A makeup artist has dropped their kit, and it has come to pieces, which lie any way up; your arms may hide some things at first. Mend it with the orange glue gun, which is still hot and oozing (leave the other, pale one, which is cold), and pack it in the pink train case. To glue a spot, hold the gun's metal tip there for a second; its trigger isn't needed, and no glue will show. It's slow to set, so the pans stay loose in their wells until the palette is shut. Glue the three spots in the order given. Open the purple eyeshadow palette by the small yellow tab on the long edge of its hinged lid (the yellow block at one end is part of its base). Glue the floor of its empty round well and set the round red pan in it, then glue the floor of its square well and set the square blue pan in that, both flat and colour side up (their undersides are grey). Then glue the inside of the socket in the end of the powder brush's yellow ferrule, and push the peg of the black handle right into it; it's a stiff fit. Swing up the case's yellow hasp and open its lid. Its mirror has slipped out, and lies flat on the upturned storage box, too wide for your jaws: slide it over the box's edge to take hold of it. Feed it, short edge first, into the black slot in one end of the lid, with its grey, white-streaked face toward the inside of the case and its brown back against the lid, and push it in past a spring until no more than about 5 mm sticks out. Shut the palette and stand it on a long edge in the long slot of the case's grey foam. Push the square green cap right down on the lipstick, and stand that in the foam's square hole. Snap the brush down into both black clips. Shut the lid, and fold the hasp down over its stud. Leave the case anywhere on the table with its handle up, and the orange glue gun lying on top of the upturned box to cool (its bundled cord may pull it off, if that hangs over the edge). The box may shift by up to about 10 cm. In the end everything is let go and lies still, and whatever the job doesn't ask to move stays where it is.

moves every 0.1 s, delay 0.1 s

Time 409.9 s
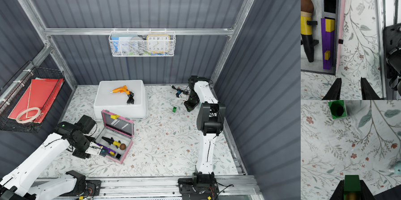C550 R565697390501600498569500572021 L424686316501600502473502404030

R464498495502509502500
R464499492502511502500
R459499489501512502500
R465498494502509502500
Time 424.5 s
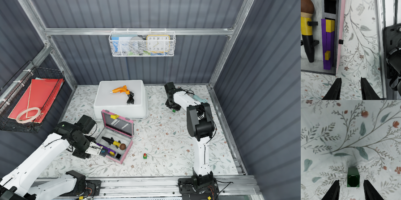C550 R545706404521591537586500450037 L424686316501600502473502404030

R502516495
R502515496
R502514495
R502514495
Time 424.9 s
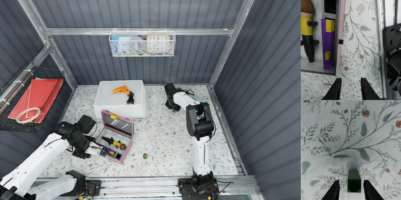C550 R545708405521591537586501449037 L424686316501600502473502404030

R502512494
R502511493498502500500
R502510493497502500500
R502510493497502500500
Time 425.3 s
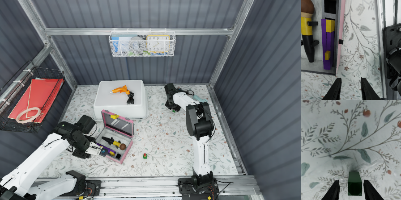C550 R545709405521590537586501449037 L424686316501600502473502404030

R502509493497502500500
R502508493
R501506495
R501503497
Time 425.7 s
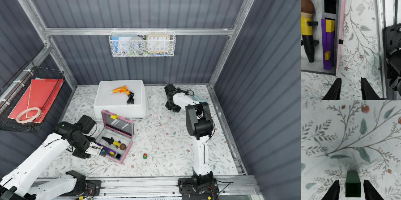C550 R546711404522591535585500448037 L424686316501600502473502404030

R500501498
hold
hold
hold
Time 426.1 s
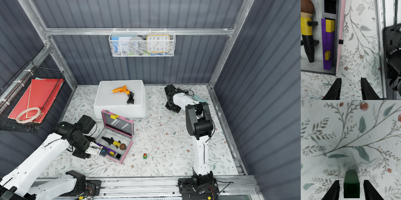C550 R546711403522591534585499447037 L424686316501600502473502404030

R500500500500499500494
R500500500500499500494
R500500500501499500488
R500499501501499500488
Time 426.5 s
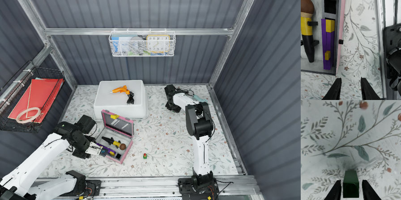C550 R546712403522592534585499447028 L424686316501600502473502404030

R499498501501499501488
R499496503502500501488
R499496503502500501489
R499496503501500501494
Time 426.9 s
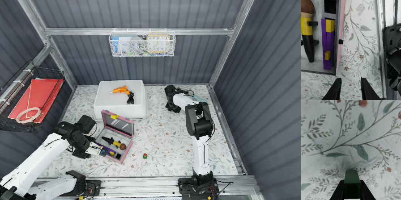C550 R546712403522592534585499447021 L424686316501600502473502404030

R499496502501500501494
R499496501501500501494
R499497501501499500504
R499497501
R499497501
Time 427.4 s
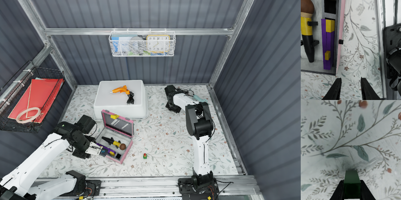C550 R546712403522591534585499447021 L424686316501600502473502404030

R499497501
R499497500
R499497500
R499497500
R499497500
R499497500
R499498500
R499498500
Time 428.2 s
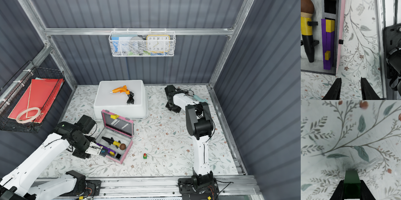C550 R546712403522591535585499448021 L424686316501600502473502404030

hold
hold
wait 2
R500491500 L513495505502500495509
R500481500 L527489510504500490509
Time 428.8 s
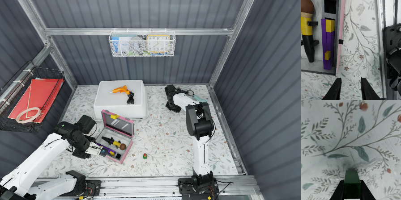C550 R546711403522591535585500448021 L424686316502600502473502404034

R500474500 L536485514506500486505
R495463502502500503500 L543482515506500483500
R491458501503500506500 L546481513505500481500
R489460499502500507500 L547481512504500481500
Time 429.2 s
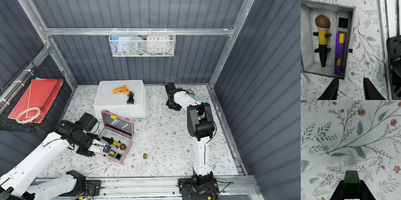C550 R546703403520591536586502448021 L434681320515599507473511404038

R483469497503500511500 L548479510503501480500
R477479495503501514500 L549477508502501479500
R474487493504501516500 L548476506502502479500
R467490490504499520500 L550475505501500477500
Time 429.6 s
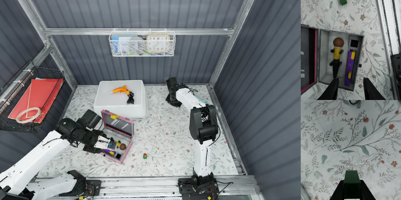C550 R541694403511591541585513449021 L446675321532594509473518405038

R461489490506498523500 L552476504500498474500
R467490496505499519500 L541482504500498479500
R464484497506498521500 L538486507500495478500
R461481496507498523500 L536489508499493476500
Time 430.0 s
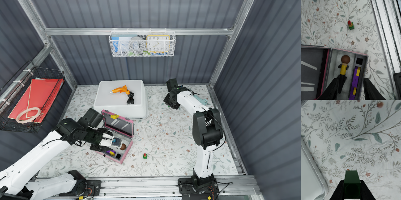C550 R533690399494589545582530452021 L457670322548587509479522405038

R458479488507496526500 L534495508498490474500
R454474486507495528500 L531498508497489473500
R454471485507494529500 L528498509497488472500
R454470485507493529500 L526496511497488472500
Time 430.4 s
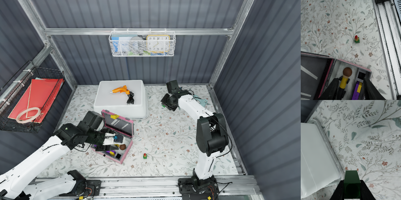C550 R522684394473582550575550457021 L463672322564576512494520402038

R465479490505495522500 L521493511499492478500
R466478488504494521500 L519491511499493477500
R465476485504492522500 L518491510498493476500
R471480486503493519500 L514493506498494480500
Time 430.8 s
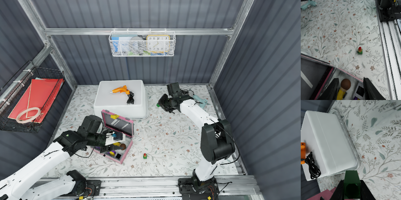C550 R514679388455573551566566463021 L467673323575564516507516402038

R470475482503491520500 L514491504498495478500
R469472480504490521500 L514490504498496476500
R473478482503491518500 L511492503499497479500
R472476477502490519500 L510491501498498478500
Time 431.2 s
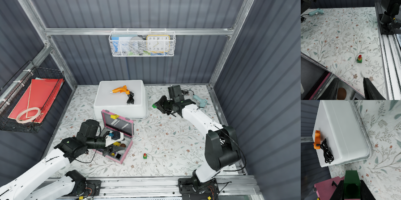C550 R507673381440563549556577470021 L468675323584552517516507402038

R472474475502489520500 L509488499499498476500
R475478477502490518500 L507490498499499479500
R476475473502488519500 L506489494499500478500
R476473470502486520500 L505487492499501476500
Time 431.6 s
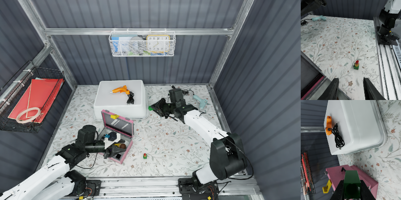C550 R502667374427552545546585476021 L469675322591538518520499402038

R479476472502487517500 L503490492499502479500
R479475468502486517500 L507480499501500479500
R480475465502485518500 L512467508503498477500
R483478467501486516500 L512467510504497479500
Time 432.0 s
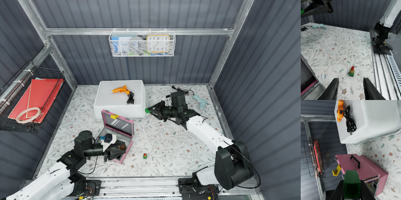C550 R498662364416540537536592481021 L470674321596521519521492403038

R485479467501485515500 L515463515505495482500
R486479467502485514500 L518457521507493484500
R487481465501484514500 L519454526509491485500
R489484472501487511500 L514456525509491487500
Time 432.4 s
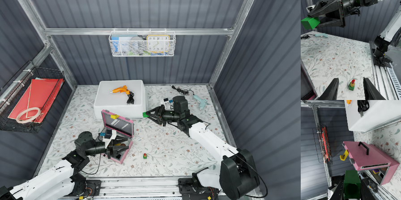C550 R495657353408529527526595486021 L475669325597512522523486404038

R491485476501488510500 L512454523510491487500
R493488478501489509500 L510456519510492487500
R494491479501489508500 L511461517509493488500
R494491481501490507500 L509466516507493489500
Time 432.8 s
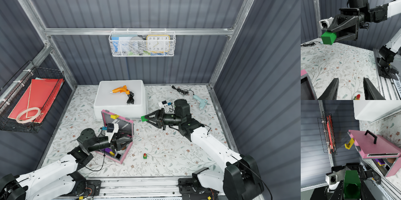C550 R494655347404522519520597489021 L478662330596504527528487405038

R494491484501491506500 L508468513507494490500
R495492486500492505500 L506469511507495490500
R496493488500493504500 L505471509507495491500
R496494489500494504500 L505474508507495492500
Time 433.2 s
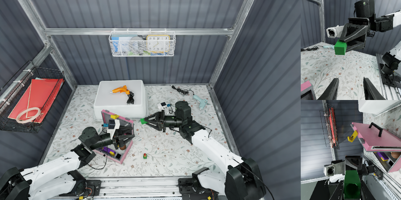C550 R494653343403519514517598490021 L480659333595500531531487406038

R496496489500494504500 L505474507506496492500
R496496489500494504500 L505474508506496492500
R495496491500494503500 L504477506506497492500
R495496494500495503500 L503479504506497493500
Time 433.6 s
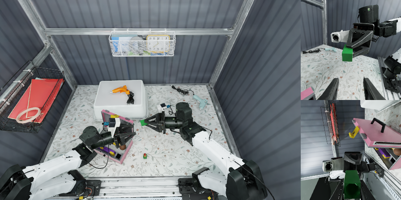C550 R494652340402517511516598491021 L482656335594498533533487406038

R496496496500496502500 L502481502506498494500
R496497497500497502500 L501481501506498494500
R497498497500497502500 L501482501506498495500
R497498497500497502500 L501482501505498495500
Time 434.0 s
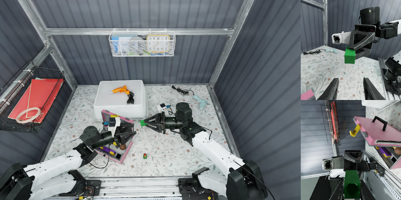C550 R493652340402516510515598491021 L482656335594496534533487407038

R497499498 L501484501505499495500
R498499499 L500487501504499496500
R498501500 L500492501503500497500
R499502501 L500497500
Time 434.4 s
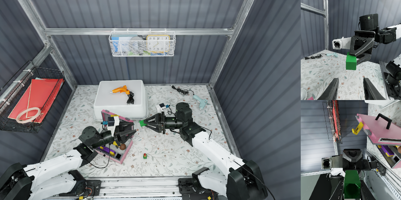C550 R493651339401514508513599492021 L482652336593491535534490406038

R499503502
R500502501
L500502500
L500503500
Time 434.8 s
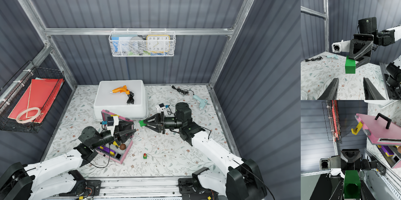C550 R492651339401514508514599491021 L482651336593490535534490406038

L500503500
L500502500
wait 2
L506501503
L513501505499501500500
L517500507500501499500
L516496506501502498500
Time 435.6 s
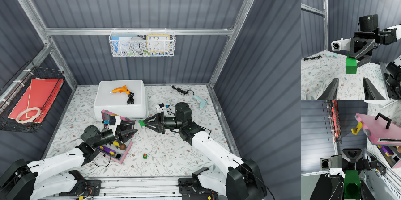C550 R492651339401514508514599491021 L485653337594492533532489406038

L512493505502501497500
L507491503503500496500
L507492502503500497500
L507493502502499498500
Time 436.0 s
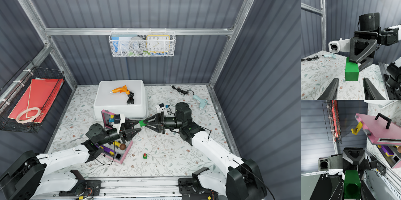C550 R492651339401514508514599491021 L489653338594491532531489405038

L507494503
L507494503
L506496503
L505497503
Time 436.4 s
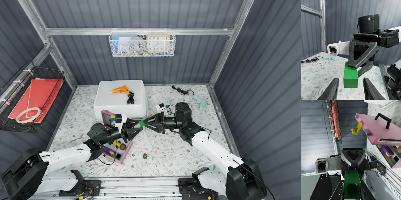C550 R492651339401514508514599491021 L491652339594490532530489405038

L504497502
L503497502
L502497501
L501497501
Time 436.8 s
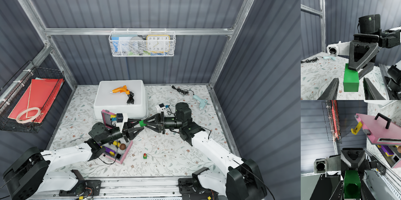C550 R492652339401514508514599491021 L492652339594490532531489406038

L501497501
L501497501
L501498501
hold
hold
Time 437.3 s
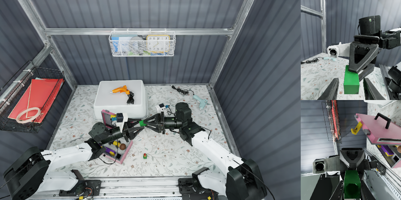C550 R492652339401514508514599491021 L492651339594489532531489406038

hold
hold
L500500499500500500462
L500500499500500500462
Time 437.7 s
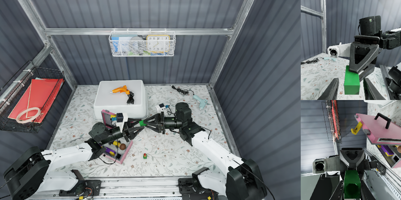C550 R492652339401514508514599491021 L492651339594489532531489406020

L500500500500500500481
L500500500500500500481
L500500500500500500481
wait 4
R500500500500500500516
R500500500500500500516
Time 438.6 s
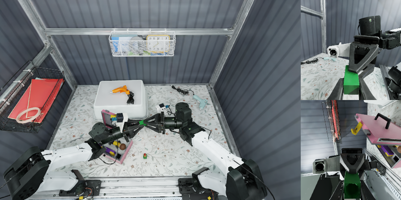C550 R493652339401514508514599491025 L492651339594489532531489406021

R500500500500500500512
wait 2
R500500500
R507499500
R514498499
R517497498
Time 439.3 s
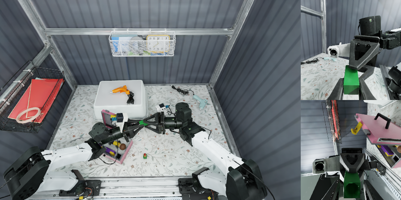C550 R494651339401514509514599491036 L492651339594489533531489406021

R517497497
R513499495
R511500495
R510499495
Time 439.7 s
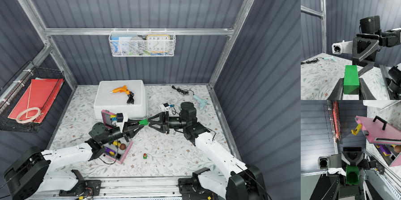C550 R499651339402514510514599492036 L492651339594489533531489406021

R510498496
R509497496
R507497497
R505496497
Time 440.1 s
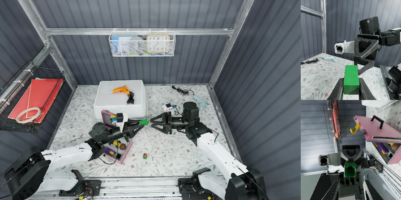C550 R501651339402515509514599491036 L492651339594489533531489406021

R502495497
R501495498
R501494498
R501494499
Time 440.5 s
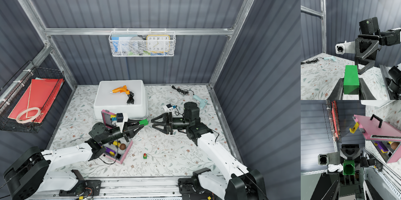C550 R502651338401515508514599490036 L492651339594489533531489406021

R501494499
R500494500
R500495501
R500497501
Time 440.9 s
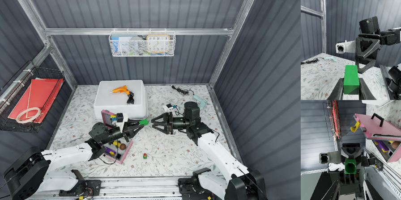C550 R502650338401514508514599491036 L492651339594489533531489406021

hold
hold
hold
R508507510 L508490507499500503490
R515513519 L516480514498499505490
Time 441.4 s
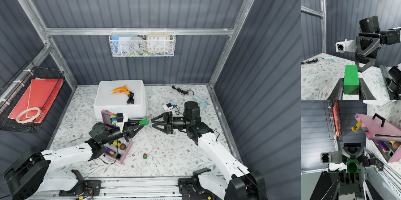C550 R502650338401514508513599492036 L492650340594489533531489406021

R521519527 L523472519496499508490
R515518519 L518485516495499509490
R515518516500497500500 L515494514491498513490
R516517516501496500500 L514497512489498516490
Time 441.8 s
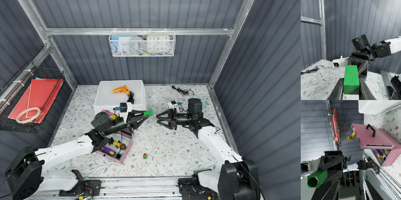C550 R509655347402515510514599491036 L499636344594490532531491405021

R520520523501497500500 L516486512490498517490
R515518515500497500500 L511491509492498514490
R507514502499496501500 L508495505491498517490
R501507493499496501500 L508499502489498522490
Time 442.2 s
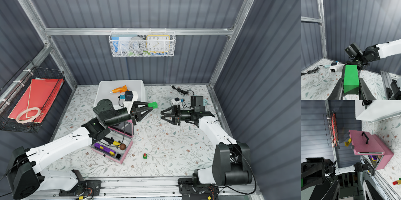C550 R515659355402515511515599492036 L503625346595499532532491406021

R499504493498497502500 L510491501489498523490
R499503496498498501500 L513492501491498526490
R499504497497498501500 L517506501491498531490
R499504498497499501500 L521528502491499535490
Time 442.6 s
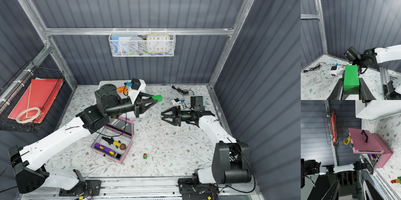C550 R515659354402515509514599494036 L509611347594514532533493406021

R499503499497499501500 L521544502491500538490
R499502499 L514554498492501539490
R499502499 L509553494494502539490
R499502499 L502551488496504537490
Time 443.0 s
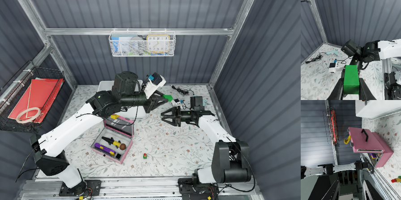C550 R515659353401514508514599493036 L520616348586543530533500406021

R500502499 L497549484498505536490
R500502499 L490554481498507536490
R500502499 L486557480498507536490
L482563481496507535490
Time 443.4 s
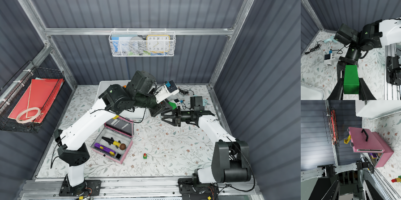C550 R515659353401514508514599493036 L523625343573564525525510404021

L479566482495506534490
L479557485495505528490
L478553487495504525490
L479551487495504522490
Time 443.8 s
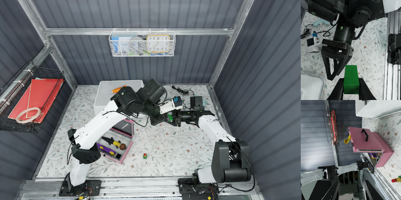C550 R515659353401514508514599492036 L520640338556580519516512402021

L478556487494504523490
L480539489496503517490
L478529488497503514490
L476530487497503514490
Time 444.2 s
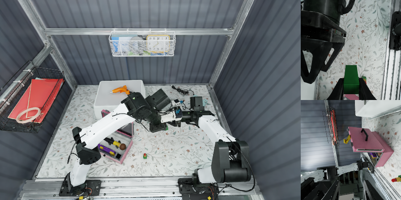C550 R515660353401514508514599492036 L517655336541590513510509401021

L472536484497503515490
L477525487498503512490
L476523487498503511490
L475522487498503511490
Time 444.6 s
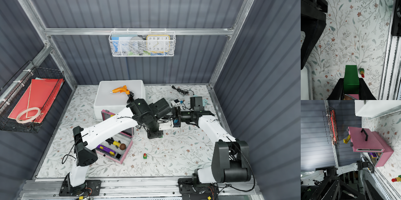C550 R515660353401514508514599492036 L512666332529595508506507400021

L468531483497504514490
L473524486497503512490
L472523485498503511490
L470522485498503511490
